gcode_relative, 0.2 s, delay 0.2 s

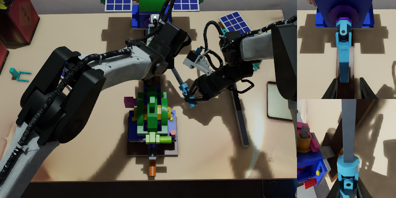R 374 -128 65, -20 72 -67, 49 -52 -70, 24. L 501 -24 109, 65 0 -76, 1 -100 0, 36. Camera 12 -7 856, 41 0 -91, -1 -100 -1

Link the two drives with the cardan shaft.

T1 G91 G1 X0.0 Y0.0 Z0.0 A0.0 B0.0 C0.0 S0.0
T2 G91 G1 X4.3 Y0.0 Z-5.4 A-0.1 B0.0 C0.0 S36.3
